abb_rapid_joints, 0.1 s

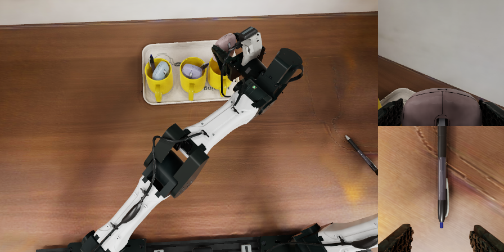R joints -65 110 72 -55 -23 -96, 199 -517 64, 32 21 -93, 52 -86 -1, 48. L joints -49 148 128 -7 -79 -26, 513 -81 213, 85 52 -8, 53 -85 -2, 60. Camera 24 31 907, 35 -1 -94, -3 -100 -1
T_ROB_R: MoveAbsJ [-65.0,109.7,72.0,-55.3,-22.6,-96.0], vmax, fine, tool0;
T_ROB_R: g_MoveTo 48.3;
T_ROB_L: MoveAbsJ [-49.3,148.2,127.6,-7.2,-78.9,-25.9], vmax, fine, tool0;
T_ROB_L: g_MoveTo 60.3;

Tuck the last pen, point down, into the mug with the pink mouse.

T_ROB_R: MoveAbsJ [-64.8,110.4,71.4,-54.5,-22.4,-95.7], vmax, fine, tool0;
T_ROB_R: g_MoveTo 47.8;
T_ROB_L: MoveAbsJ [-49.2,147.8,127.3,-7.1,-78.8,-25.9], vmax, fine, tool0;
T_ROB_L: g_MoveTo 40.5;
